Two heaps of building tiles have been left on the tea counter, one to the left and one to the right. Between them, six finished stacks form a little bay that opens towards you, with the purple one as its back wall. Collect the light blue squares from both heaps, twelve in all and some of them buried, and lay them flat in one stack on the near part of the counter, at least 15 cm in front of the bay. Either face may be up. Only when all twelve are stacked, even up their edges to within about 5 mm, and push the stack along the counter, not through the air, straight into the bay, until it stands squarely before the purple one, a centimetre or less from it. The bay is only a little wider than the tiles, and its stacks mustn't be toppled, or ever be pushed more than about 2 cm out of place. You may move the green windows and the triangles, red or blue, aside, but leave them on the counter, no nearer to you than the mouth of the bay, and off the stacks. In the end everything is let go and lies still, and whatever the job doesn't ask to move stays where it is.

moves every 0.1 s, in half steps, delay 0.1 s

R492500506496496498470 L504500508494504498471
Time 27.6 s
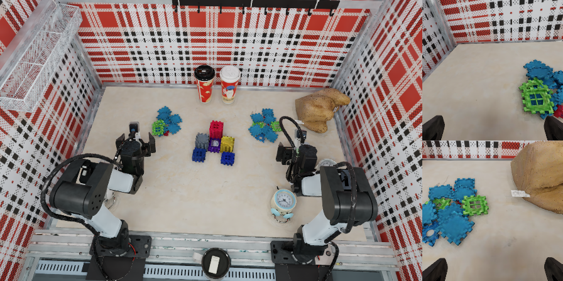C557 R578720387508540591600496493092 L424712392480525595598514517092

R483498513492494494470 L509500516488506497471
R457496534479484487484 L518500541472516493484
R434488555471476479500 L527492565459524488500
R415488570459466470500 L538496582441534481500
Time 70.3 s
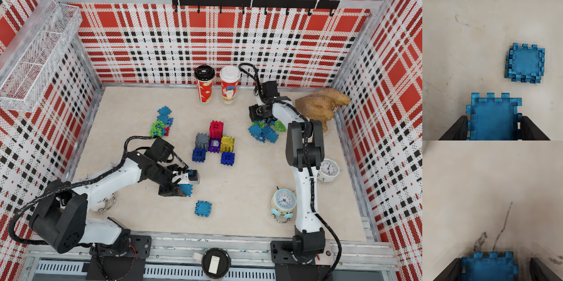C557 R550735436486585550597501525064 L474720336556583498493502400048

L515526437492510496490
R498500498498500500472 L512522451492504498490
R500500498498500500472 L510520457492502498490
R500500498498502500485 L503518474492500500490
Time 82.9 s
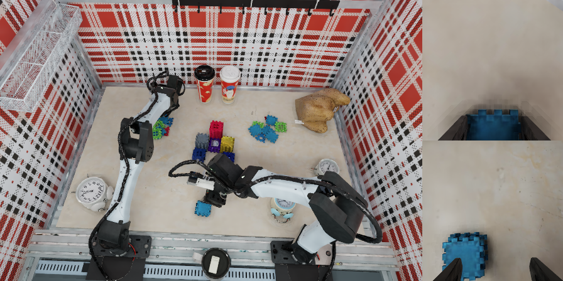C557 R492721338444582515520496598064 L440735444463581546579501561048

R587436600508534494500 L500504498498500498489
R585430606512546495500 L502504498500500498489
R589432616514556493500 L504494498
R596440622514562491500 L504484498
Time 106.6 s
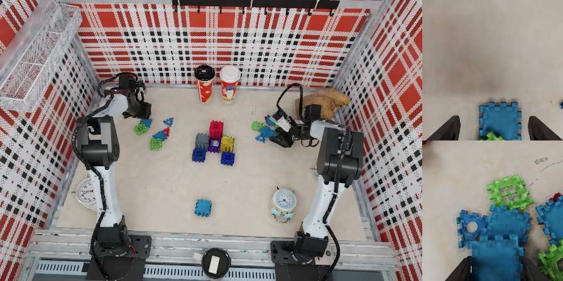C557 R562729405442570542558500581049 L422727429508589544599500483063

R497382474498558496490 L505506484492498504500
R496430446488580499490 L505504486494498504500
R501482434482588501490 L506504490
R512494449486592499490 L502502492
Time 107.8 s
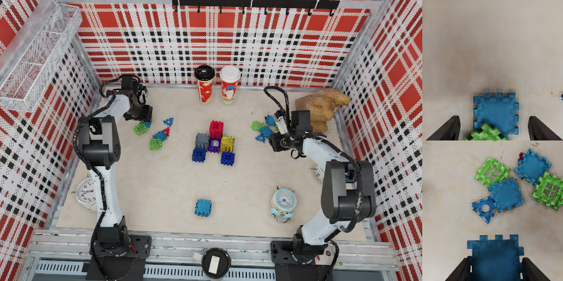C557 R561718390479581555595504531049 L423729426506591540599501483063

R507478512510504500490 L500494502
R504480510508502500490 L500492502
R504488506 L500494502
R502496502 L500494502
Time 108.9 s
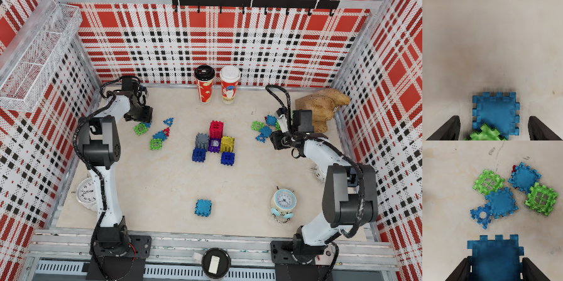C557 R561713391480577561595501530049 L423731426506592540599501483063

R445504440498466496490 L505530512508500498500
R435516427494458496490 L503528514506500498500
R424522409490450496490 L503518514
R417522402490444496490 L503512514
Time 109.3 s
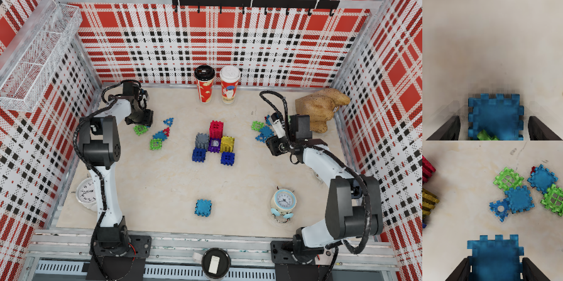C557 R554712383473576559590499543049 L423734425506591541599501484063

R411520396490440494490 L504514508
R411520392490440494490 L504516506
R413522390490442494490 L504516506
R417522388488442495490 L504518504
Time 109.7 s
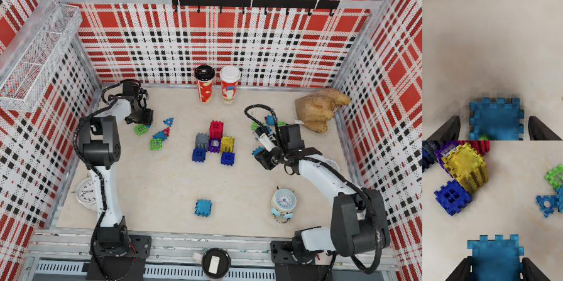C557 R541713369461578549576497565049 L423734426506590543599501484063

R419522388490444494490 L504516504
R421520389490444496490 L504518502
R423522387490446496490 L504518500
R425520389490448494490 L502516498
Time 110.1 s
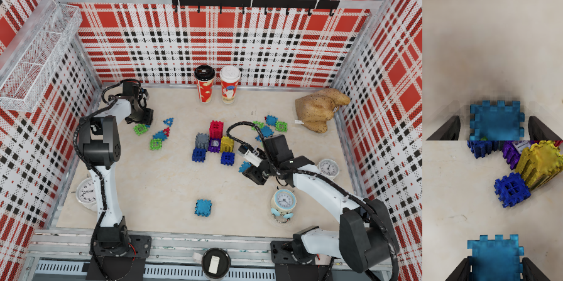C557 R526715352450580534552496585049 L423735427506590543599501484063

R427520391490452494490 L502508500
R431520395490456494490
R442522407492464494490 L502502500500500500474
R450524414492470494490 L502502500500500500474
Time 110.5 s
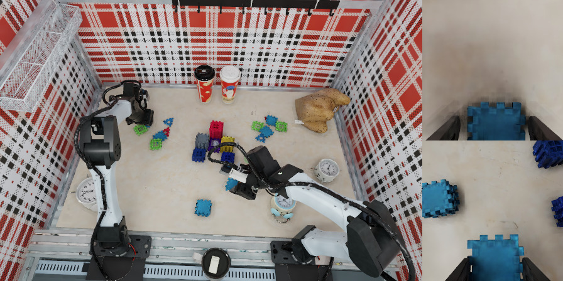C557 R514716338445581521531497595049 L423735427506590543599501484057

R459524428492480494490 L502502498500500500486
R461522440494488494490 L502502498500500500489
R466520452496494496490 L502502498500500500489
R468522459496496496490 L502502498498500500489
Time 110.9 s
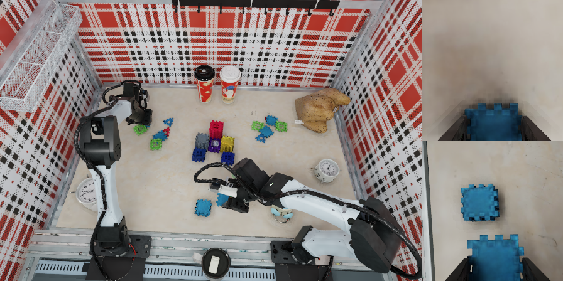C557 R506718326444582512517498598049 L423735427506590543599501484049

R476524467496500496490 L506494506
R481522475496502494490 L511486514
R489520484496502494490 L517472521
R496516492496502496490 L519460525
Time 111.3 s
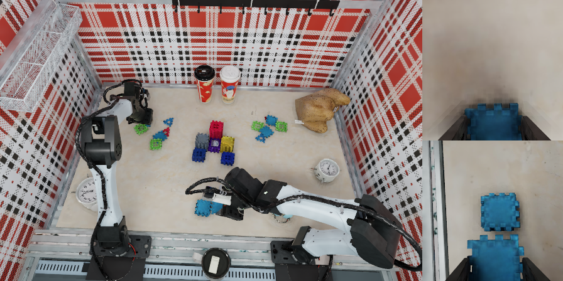C557 R502719321443582510515498599049 L424735429507590543599501484049

R500514498 L513410521504500502490
R502514496 L505368516508498502490
R502514496 L499350488508498502490
R504516496496500494490 L496338462508498502490
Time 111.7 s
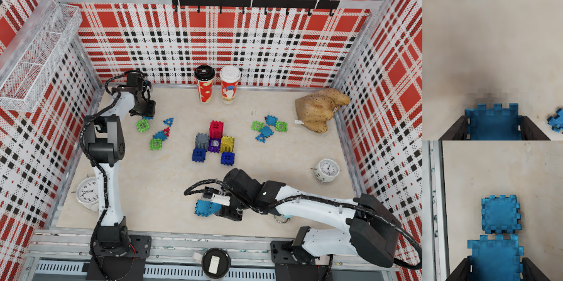C557 R501719321443582511516498599049 L427726433508589544599500483049

R502514496 L502374418504498502490
R502510496 L507408392504496504490
R502504496 L512452371
L511476379502496504490
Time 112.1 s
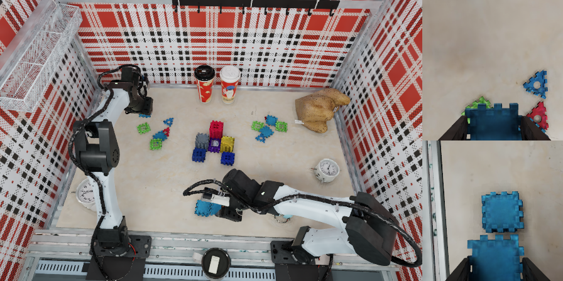C557 R501721321445583510516499599049 L429713421508590543599499483049

L507478396508496504490
L504470406512494503490
L501474430510494506490
L498482454508494506490
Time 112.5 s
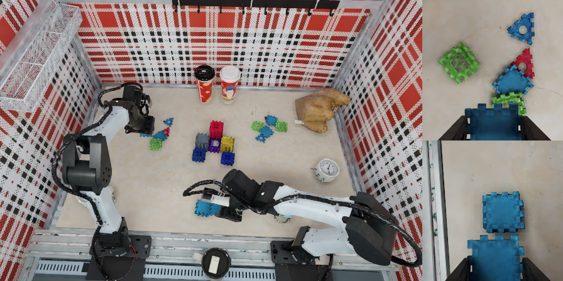C557 R501721321445583509516499599049 L433716399508592538598498483049

L493484484508494506490
L488486495508496504490
L488474503510496504490
L488470507510496504490
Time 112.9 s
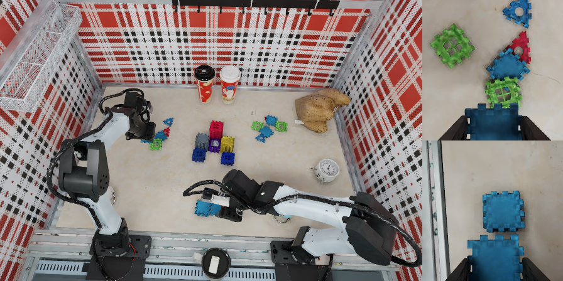C557 R502721321445583509516499599049 L433718395508592537599498483049

L488470505510496504490
L488470503510496504490
L490472502508498504490
L492480502506498504490
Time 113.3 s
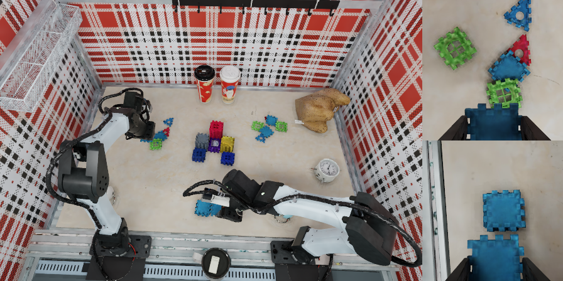C557 R502721320445583509516500599049 L433715396507591540599500484049

L496492500
hold
hold
hold
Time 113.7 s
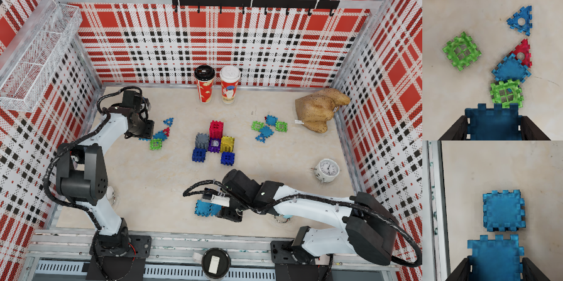C557 R502721320445583509516500599049 L432714396505591542599501485049

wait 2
R486498507
R474498511
R445496523
R416488538
R418498538506500508490
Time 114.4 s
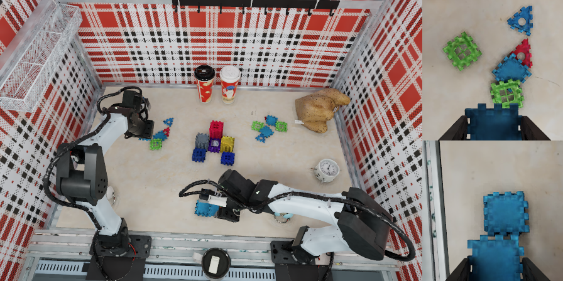C557 R499723321448585507515501599049 L432714396505591542599501485049

R433514533506502510490
R463522522506502508490
R475520517504502508490
R483508513504502508490 L504494496502506500490
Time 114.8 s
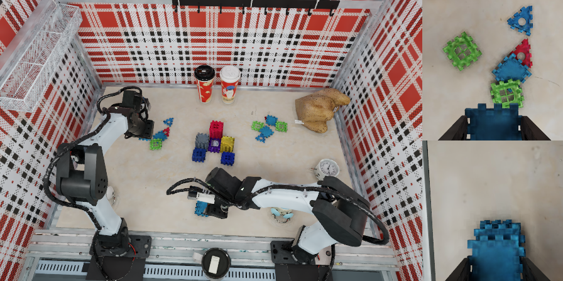C557 R491726324447585508515500599049 L432714396505591542599501485049

R488504509502500506490 L508488490504510500490
R490502506502500504517 L515486479504518500490
R492504506502500504517 L521486471504524500490
R494504504500500502512 L532490460504534498490
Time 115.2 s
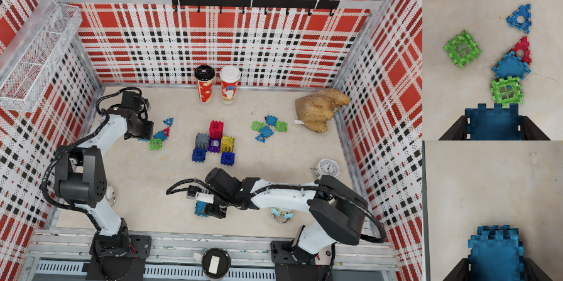C557 R490727325446584509515499599058 L432713394506590542598502483049

R496504504 L540498452502542498490
R496488504500500502500 L549506440500552498490
R496468504 L557508435498562498490
R509448518 L563510427498566498490
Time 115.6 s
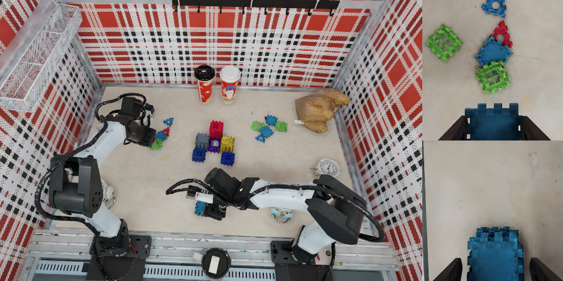C557 R489727325446584509515499599064 L437713386513590541594502466049

R520428533 L565510423498570498490
R547422570502502504500 L564512415496570498490
R574434595500502504500 L562510415496570498490
R599460610498512502500 L562508413496570498490
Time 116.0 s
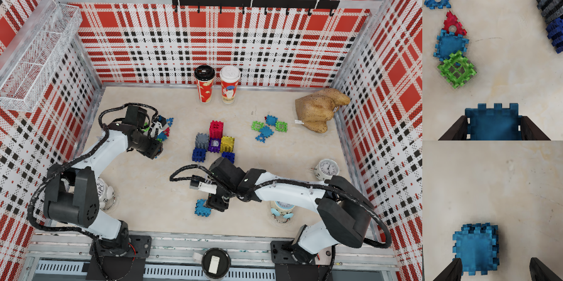C557 R493720334445583512520499598064 L445714375524591535579502439049

R605478609498520504500 L562508409496570498490
R601488606498526506500 L562508407496570496490
R595490610498530510500 L560508405496570496490
R593494618500534510500 L560510403494570496490
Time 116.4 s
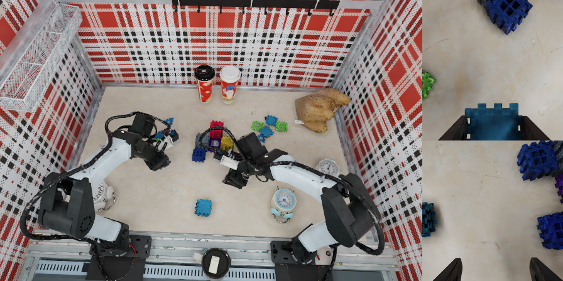C557 R512718354448583522539500592064 L454715363534591525555503417049

R592498626501536512500 L560510401494570496490
R590496632503538512500 L559510399494568496490
R588494636507538514500 L557512397494566496490
R588494638507538514500 L554512401494560496490
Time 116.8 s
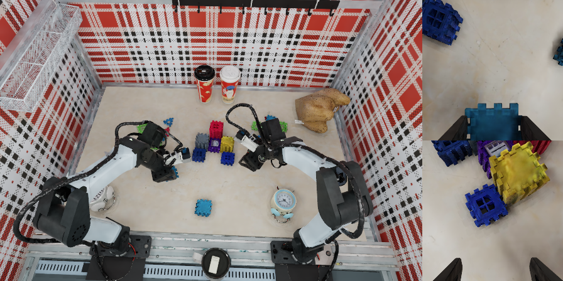C557 R530721374453582532560503580064 L463716350540591512525502403049

R590496638507538514500 L550512408494554496490
R584496628505532512500 L544512416494546496490
R575498617504528510500 L541512422494540496490
R562502597504518510500 L537512430494530496490
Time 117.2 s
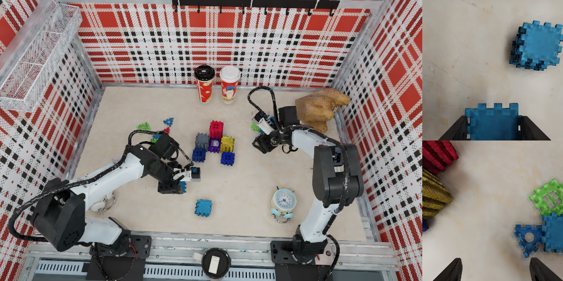C557 R547724395459580543576504565064 L471718337541591501498502400049

R554508586504512508500 L535512436494520496490
R541508564502506508500 L532510447494514496490
R530504551502502506500 L528510455496508496490
R513496529502498506500 L523508467496504496490
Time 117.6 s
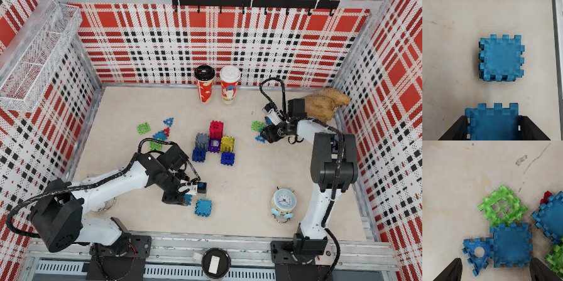C557 R556727408462579547582505558064 L476719328541591495485501401049

R503490516502496506500 L519508473
R498490506502496504500 L511504485
R498490504502496504500 L508504492
R498490504 L504502496
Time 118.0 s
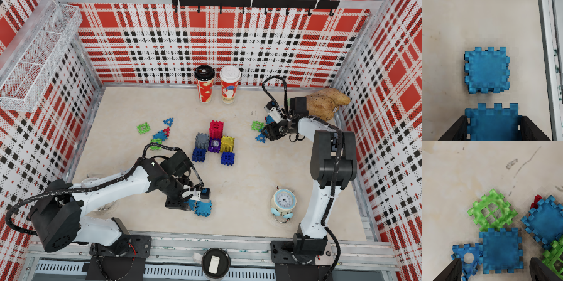C557 R558728410461579548582506557064 L479720324542591493484500401049

R498490504 L502502496
R498492504 L502504496
R500494504 L500504496
L500504496
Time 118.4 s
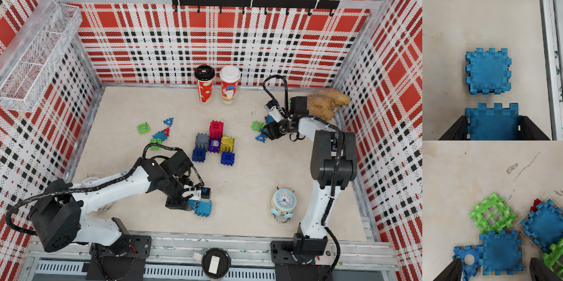C557 R557726411460578549581506558064 L479720324542591494485500401049

L500502496
R500504496
R500504496
hold
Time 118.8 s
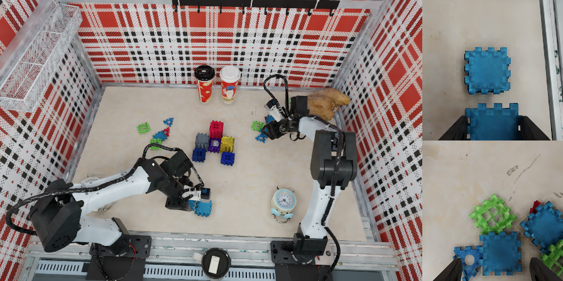C557 R557726411459577548581506559064 L479721324542591494485500401049

hold
R500514504 L514498499
R498528510 L528498499
R499538514500500498500 L560496503
R499538520 L587494512
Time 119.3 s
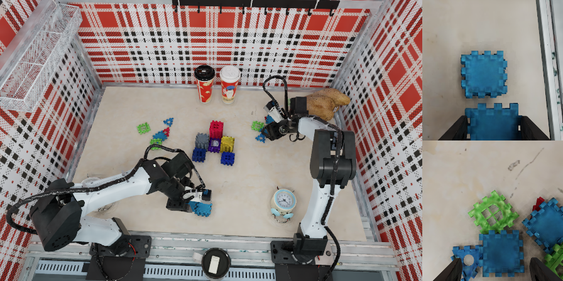C557 R557729411459578546581508558064 L480721322541591492483499401049

R497526522506500498500 L585504520504496498490
R499516522510500498500 L565518525506492498490
R499504518510500498500 L533528523506492500490
R501504514506502498500 L519528521504492500490
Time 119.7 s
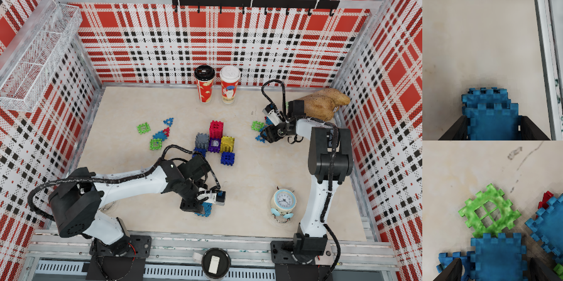C557 R557735412459579546581508558064 L491723322541591490482498402049

R500502508 L511518518504494500490
R500502506 L505514512
R500502506 L500512510502496502518
R500502506 L498512508502498504518
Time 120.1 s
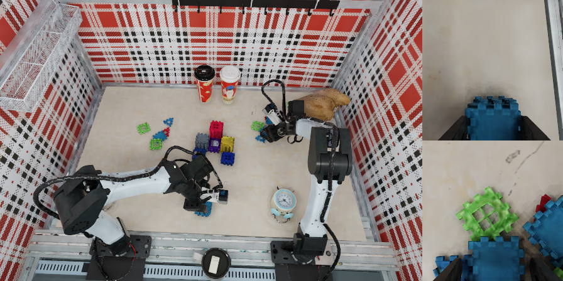C557 R557735413459578547581507559064 L493724324543590492484499401050

R502502504 L496514506502498504513
L496512506
L496510506
L496506504
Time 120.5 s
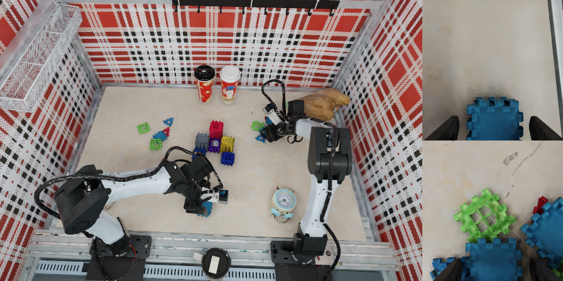C557 R558735414460578548581506558064 L493726324542590493484500401065

L498504504
R498502498
R496502496 L500486500
R496502496 L500472500
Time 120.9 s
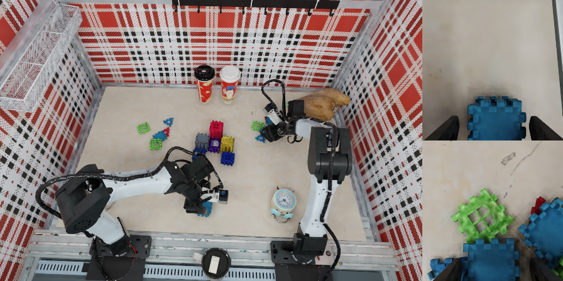C557 R558735414460578549581505558064 L493726325542591493485500401065

R498502498 L493452516
L488430535
R500502498500500500472 L472424579502496496500
R502502498500500500472 L451430610502496496500
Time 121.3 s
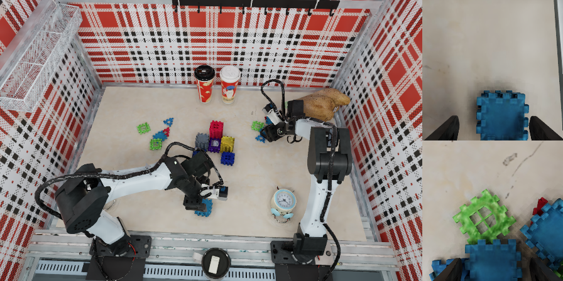C557 R557735414460578548581505558058 L492722328541591494487500401065

R502502498500500500485 L428456625502482496500
R502502496500500500489 L418480624500474496500
R502502496500500500489 L411502616500462496500
R502502496498500500489 L413504622504454494500
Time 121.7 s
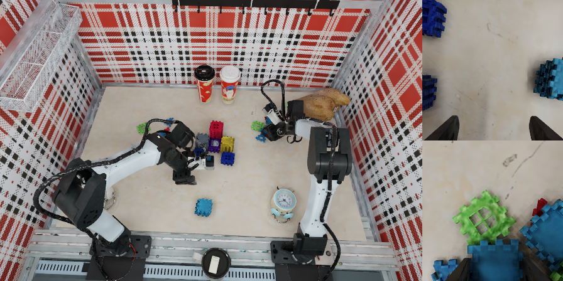C557 R557735414460577549581505558049 L479717351542591504505503400065

R502484496500500498490 L420500634510450490500
R502464498 L425500646514446489500
R504428500506502498490 L423500654516444489500
R504392504510502498490 L423500660516442489500
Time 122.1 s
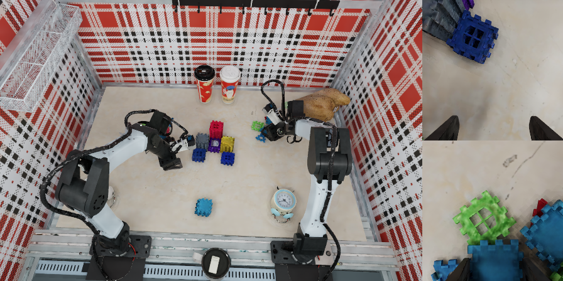C557 R557735413460578549581506558049 L464721370539590517533503406065

R502354506512510497490 L427500649516450491500
R500330508512516499490 L432502639516456493500
R501362470508534498490 L443504619514470495500
R501408430502548498490 L449506606512480495500
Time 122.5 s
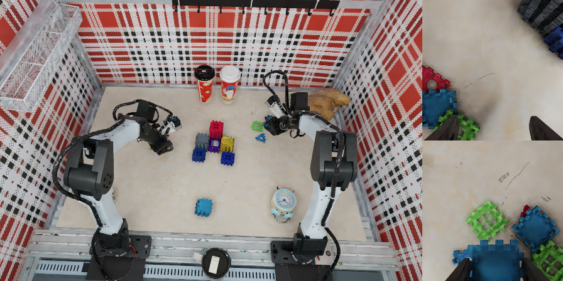C557 R558719413464577552584503554049 L451725391535589530557505418065

R505460396494558498490 L460502586510488496500
R511482399496564498490 L469498567510494498500
R517494435498556498490 L486490541508498498500
R518498463500546496490 L495484528508502498500
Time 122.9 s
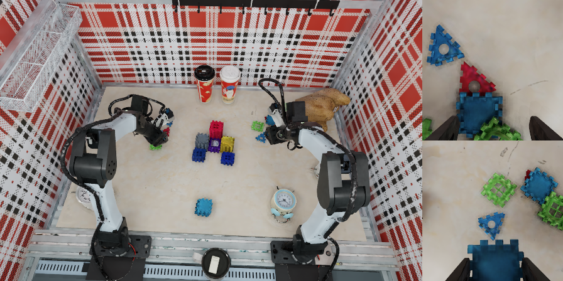C557 R557716394478582553594504533049 L445729402533588535564506423065

R516488497506532498490 L499482520508502498500
R512480507508520500490 L499482520508502498500
R507468516512512499490 L499484518506502498500
R503466518514506499490 L499484518506502498500
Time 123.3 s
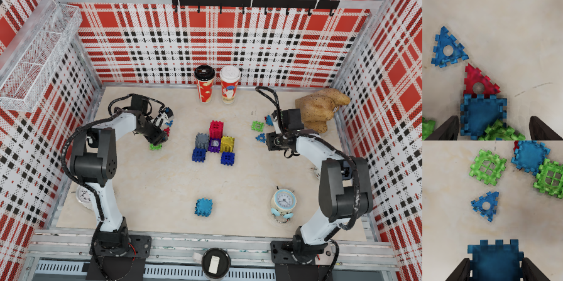C557 R559720389488585552598503518049 L444729403533588535564507424065

R501466518514504499490 L501486514506502498500
R499466516512502501490 L500494506
R499470514512502501490 L504498502
R498476510508500500490
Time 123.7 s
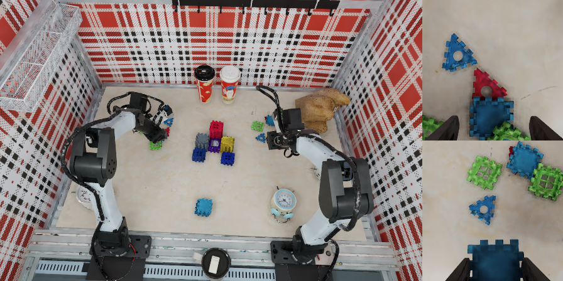C557 R559718390489583554599503517049 L444727405533587537564509424065

R500484508
R500494504
R500496504
R500496504
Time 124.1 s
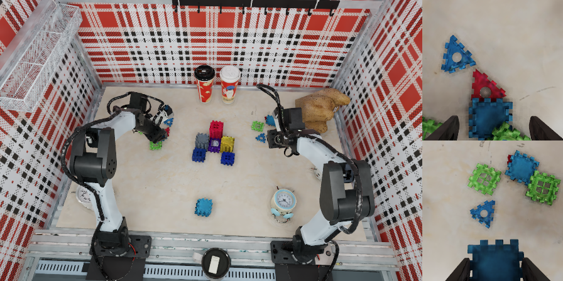C557 R559716391489582557599502516049 L444727405534586537564508423065

R500496504
R500496504
hold
hold
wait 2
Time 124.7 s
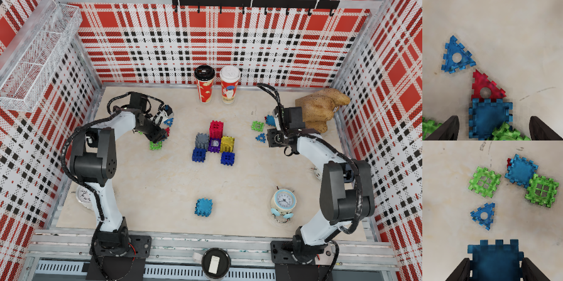C557 R559715392489581557599502516049 L445727405534586537564508423065

hold
R494494492502496500490 L500512504498500498500
R487484485504490500490 L500524508498502496500
R475482469504482500490 L498534510
R464486454504474500490 L498538510498500496500
R449506432498464500490 L498532508
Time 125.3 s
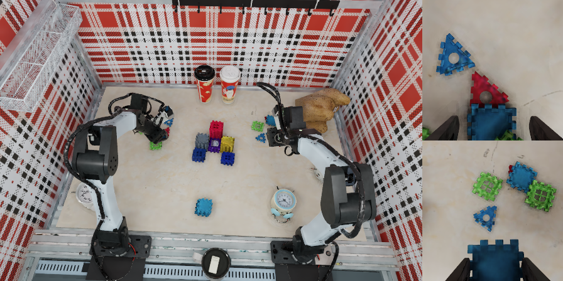C557 R557710391487578561598500521049 L444732406535587536563506423065

R440522419492456498490 L500526506
R430528405490446498490 L500514502
R421528395490440498490 L500508498
R419526388490438498490 L500508494
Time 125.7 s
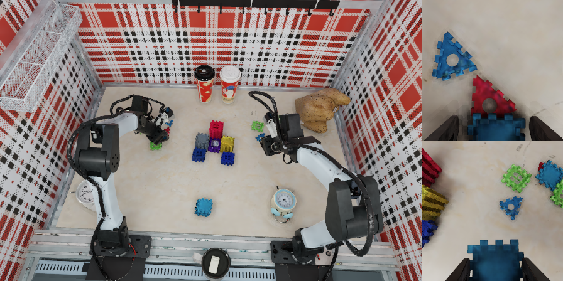C557 R549711381477579557592499539049 L445734408536586537563507423065

R417526384490436498490 L498508492
R419526384490436498490 L498510490
R421528381490436496490 L498510490
R423526381490438496490 L498510490
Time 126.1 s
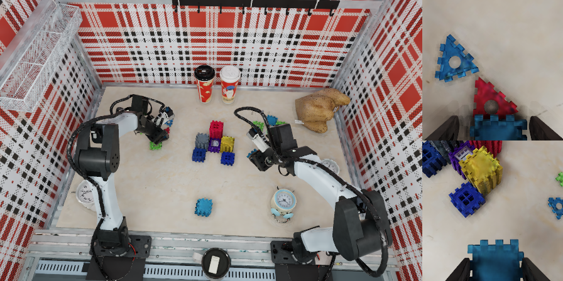C557 R535711367462580547575498566049 L445734408536586537563507423065

R425526381490440496490 L500508490
R427526381490442496490 L500506494
R431528383490444496490 L500502496
R435530385490448496490
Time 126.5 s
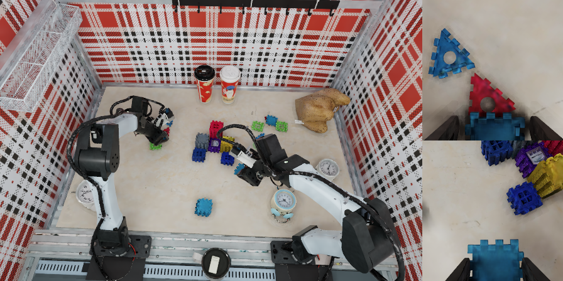C557 R522712351451581533551496586049 L445735407536586536563506423065

R439530391490452496490
R447528398490458496490 L500500500500500498472
R454526406490464496490 L500500500500500498472
R462528418490474496490 L500500500500500500485
